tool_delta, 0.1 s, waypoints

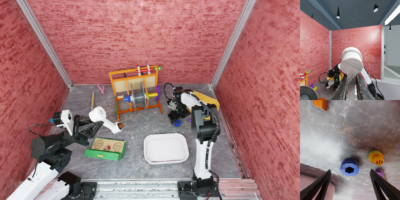R 183 845 524, -1 100 -1, 85 2 52, 87. L -173 453 277, 87 -44 22, 23 -2 -97, 18. Camera 883, 0 77 63, 100 0 0

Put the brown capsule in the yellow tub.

R508476448505507505501 L501497499502501501485
